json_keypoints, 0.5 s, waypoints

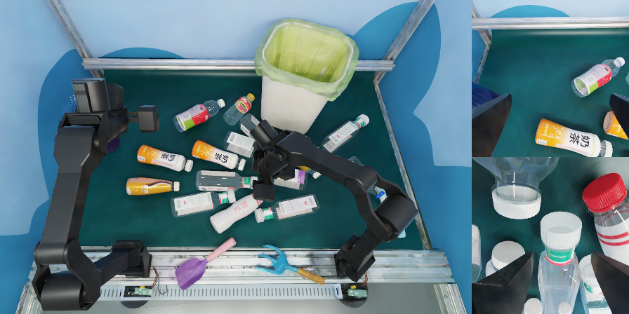R 254 -34 71, 3 34 -94, -100 6 -1, 51. L 349 308 281, 76 0 -65, 0 -100 -1, 86. Camera -81 40 863, 46 -2 -89, 0 -100 2
{"right": {"points": [250.8, -75.3, 183.8, 289.3, -36.2, 71.4, 218.7, -32.3, 70.8]}, "left": {"points": [257.7, 307.5, 359.0, 348.8, 254.5, 280.9, 349.3, 360.5, 281.4]}}

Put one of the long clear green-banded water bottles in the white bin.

{"right": {"points": [251.8, -75.2, 143.7, 290.4, -35.9, 31.3, 218.9, -32.1, 30.9]}, "left": {"points": [257.6, 307.5, 358.9, 348.9, 254.5, 280.9, 349.3, 360.5, 281.5]}}
